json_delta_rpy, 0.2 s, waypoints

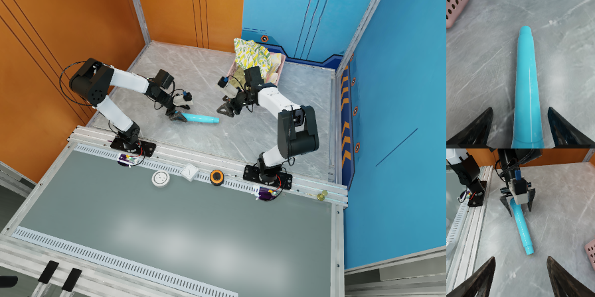R 202 -58 158, 7 81 -59, 100 -9 -1, 71. L 215 124 35, 13 -66 -74, -98 -17 -2, 75. Camera -461 -240 888, 52 14 -84, 26 -97 0

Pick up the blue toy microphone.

{"right": {"position": {"x": 0.1, "y": 0.0, "z": 0.1}, "rotation": {"roll": -0.1, "pitch": 0.4, "yaw": 0.2}, "grip": 0.76}, "left": {"position": {"x": -2.6, "y": -0.3, "z": -9.0}, "rotation": {"roll": -0.2, "pitch": 1.0, "yaw": 0.0}, "grip": 0.00}}
